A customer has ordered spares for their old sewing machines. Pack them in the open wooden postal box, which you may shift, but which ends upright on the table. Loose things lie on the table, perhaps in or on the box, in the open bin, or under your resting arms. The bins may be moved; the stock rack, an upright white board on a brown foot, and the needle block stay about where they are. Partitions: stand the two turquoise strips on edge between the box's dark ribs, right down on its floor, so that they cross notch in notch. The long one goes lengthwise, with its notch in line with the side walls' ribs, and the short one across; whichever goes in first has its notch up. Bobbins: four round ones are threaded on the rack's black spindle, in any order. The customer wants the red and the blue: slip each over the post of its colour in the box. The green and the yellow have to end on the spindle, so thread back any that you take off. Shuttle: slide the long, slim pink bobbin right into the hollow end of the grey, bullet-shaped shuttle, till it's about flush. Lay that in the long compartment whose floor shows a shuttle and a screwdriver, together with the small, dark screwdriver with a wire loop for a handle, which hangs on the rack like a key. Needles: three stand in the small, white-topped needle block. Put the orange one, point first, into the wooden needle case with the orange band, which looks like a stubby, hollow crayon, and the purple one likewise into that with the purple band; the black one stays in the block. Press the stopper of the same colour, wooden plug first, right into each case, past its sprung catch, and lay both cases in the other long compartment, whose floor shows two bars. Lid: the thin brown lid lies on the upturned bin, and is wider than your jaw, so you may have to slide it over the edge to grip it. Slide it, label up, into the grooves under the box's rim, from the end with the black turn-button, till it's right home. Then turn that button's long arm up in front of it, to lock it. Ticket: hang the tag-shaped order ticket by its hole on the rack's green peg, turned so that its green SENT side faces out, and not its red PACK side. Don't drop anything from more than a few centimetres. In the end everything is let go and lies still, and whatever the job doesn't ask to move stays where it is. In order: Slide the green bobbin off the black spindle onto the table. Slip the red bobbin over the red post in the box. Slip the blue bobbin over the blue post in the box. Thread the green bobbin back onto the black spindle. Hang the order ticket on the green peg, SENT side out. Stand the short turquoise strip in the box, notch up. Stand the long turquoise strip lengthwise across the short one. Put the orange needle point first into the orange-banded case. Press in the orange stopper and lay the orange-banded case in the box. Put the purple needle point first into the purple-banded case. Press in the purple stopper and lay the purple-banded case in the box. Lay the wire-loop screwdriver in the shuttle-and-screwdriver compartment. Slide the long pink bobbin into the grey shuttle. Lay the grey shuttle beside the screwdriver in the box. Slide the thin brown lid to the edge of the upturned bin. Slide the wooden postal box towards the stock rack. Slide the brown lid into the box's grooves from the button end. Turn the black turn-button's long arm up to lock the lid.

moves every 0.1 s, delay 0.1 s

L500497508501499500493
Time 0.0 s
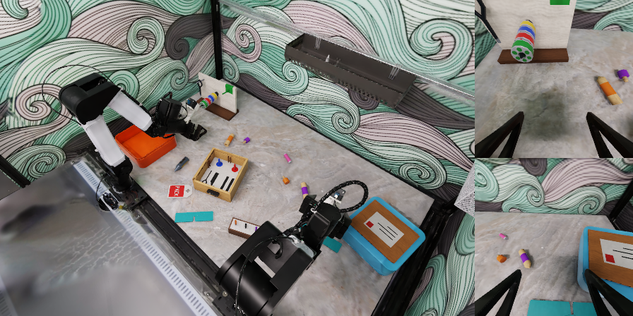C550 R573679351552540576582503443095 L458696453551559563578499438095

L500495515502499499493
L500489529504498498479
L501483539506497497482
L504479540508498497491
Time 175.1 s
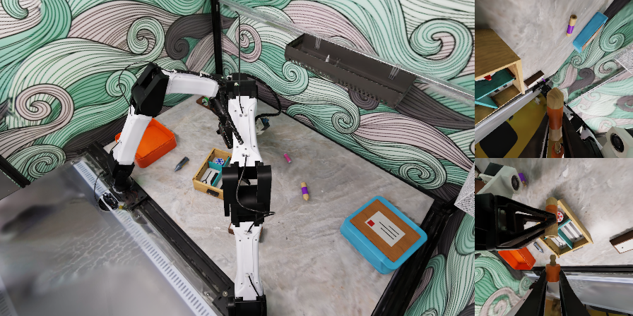C550 R494655390477595521539529412019 L505668397546540421571429505020

R503507508500501504490
R503508509500500504490
R503508509501500504490
R503506509502500504490
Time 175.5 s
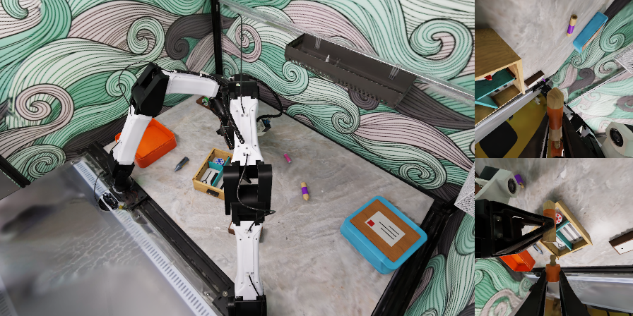C550 R495657391477595520538527412019 L505668397546540421571430505020

R503503510503499504490
R502503509502499503490
R501502508502499503490
R500502507502499503490
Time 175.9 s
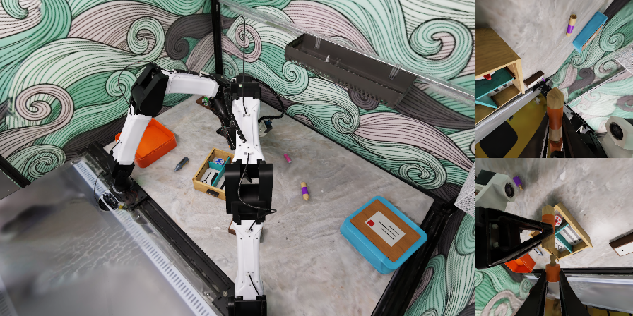C550 R496658392477595519537527411019 L505668397546540421571429505020

R499499507503499503490
R499498507503499503490
R499498507503499503490
R500498506503500503490
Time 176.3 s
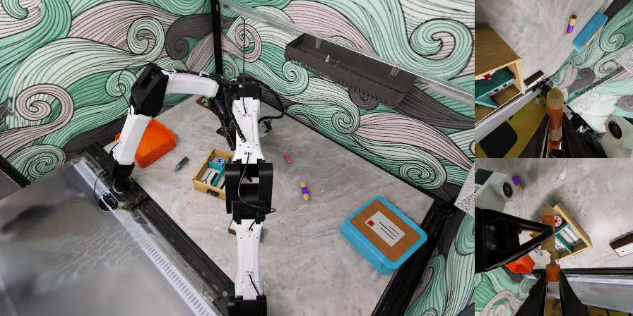C550 R496658392476595519538528412019 L505668397546540421571429505020

R500499506502500502490
R499499504
R499500502
hold
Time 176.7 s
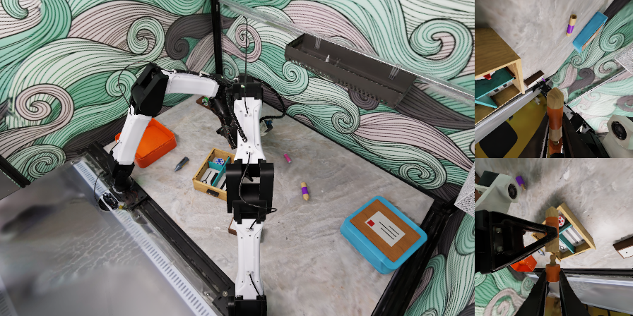C550 R496658393474594521537530412019 L505668397546540421571429505020

hold
hold
hold
hold
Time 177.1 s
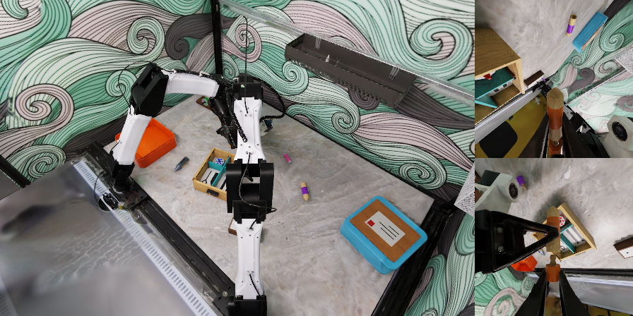C550 R496658394474594521537530412019 L505668397546540421571429505020

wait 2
L499499500
L498498499499500501490
L497497499
L497496499
L497495498499500501490
L496494498
L497495498
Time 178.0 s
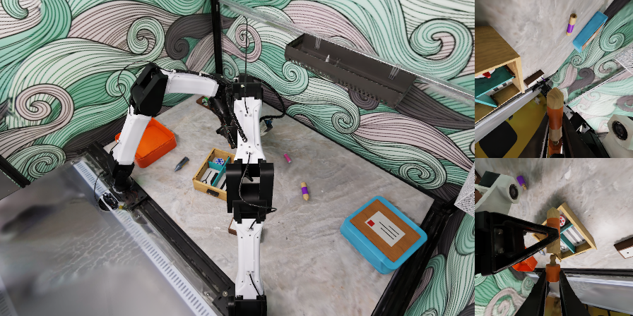C550 R496658394474594521537530412019 L505667397546540421571430505020

L497497499
L498498499
L498499499
L498499499
L498499498500500500490
L497498497501501499490
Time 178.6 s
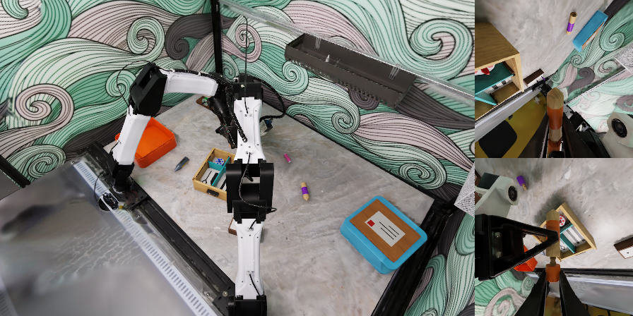C550 R496658394474594521537530412019 L504666397545540420571430505020

L497497497502501498490
L496495499502501498490
L494494501
L493493501
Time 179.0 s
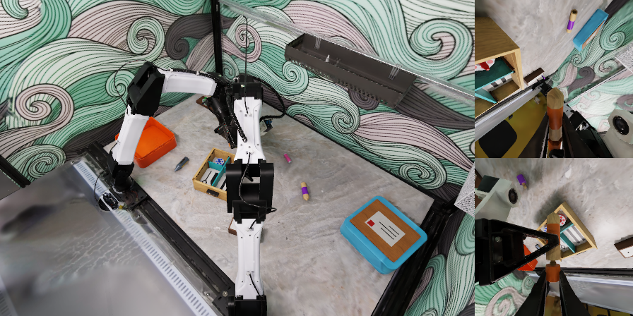C550 R496658394473594521537530412019 L503665396546540421571429505020

L492492500
L492493500
R501502499 L494494501
R501501499 L496497503
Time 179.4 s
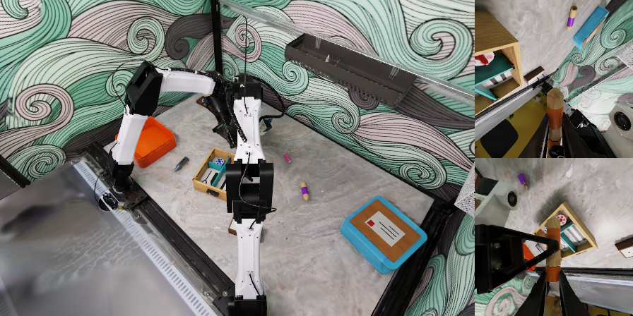C550 R495658394473594522537531412019 L502664396545541420571429504020

R502502499 L497498503
R502502499 L498498503
R502502499 L498498502
R502502499 L498498502
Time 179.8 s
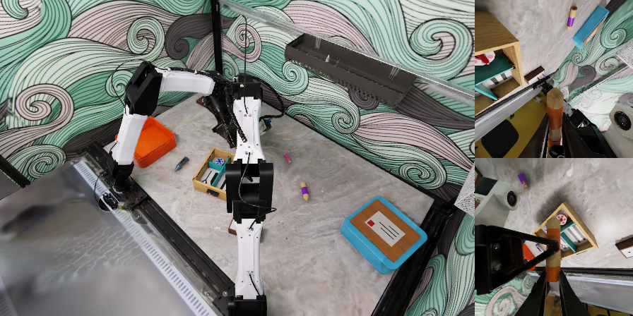C550 R495658394473594522537531413019 L502664396545541420571429504020

R502502498 L498498502
R502502498 L499498502
R503502498 L499498501
R503502497 L500498500
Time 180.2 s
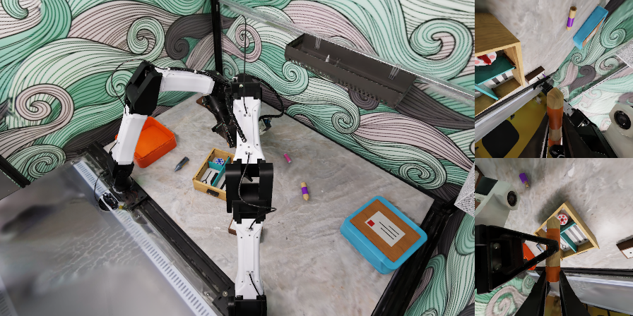C550 R495657394473594522537532413019 L501664396545541421570429503020

R503502497
R503502497
R503502497
R503502498
R503501498 L500498500
R503500498 L500497500
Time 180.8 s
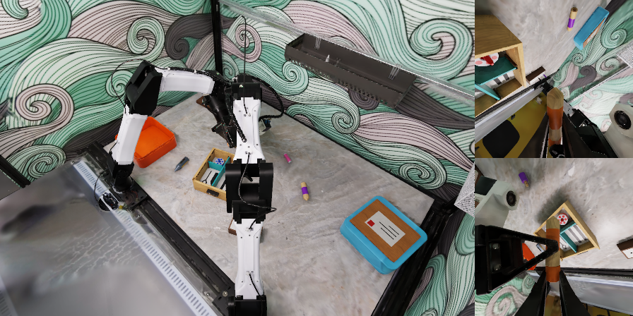C550 R495658394473594522537532413019 L501664396545541421570429503020

R503500498 L500497500
R503500498499501500516 L500497500
R503500498499500500516 L500497500
R502500498500500500512 L501497500
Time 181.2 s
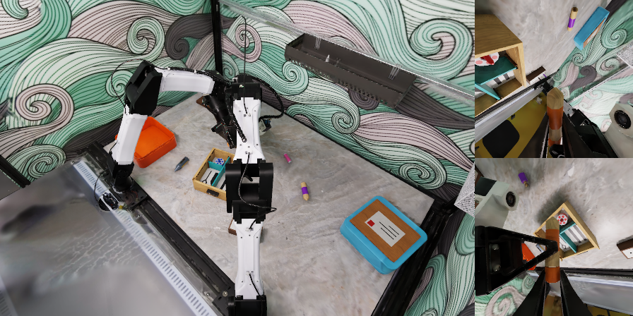C550 R495658394474594522537531412027 L501664396545541421571430503020

R497497500 L503499501
R495497500 L503501501
R495496499 L503501501
R493490498 L503500501
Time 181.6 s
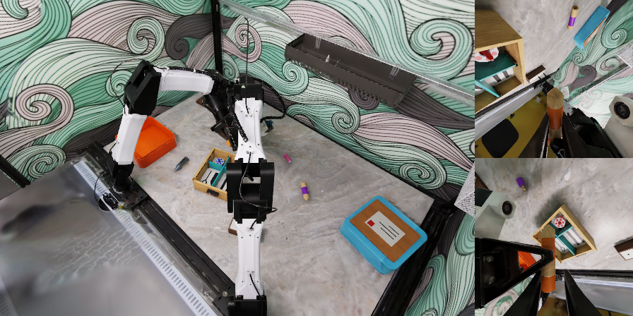C550 R497659394474594522537530412034 L500663396544541421571430503020

R491485496 L503501501
R490478494 L503501501
R488473491 L502503501
R488475492501498503500 L501506502
R488480495501498503500 L500507501
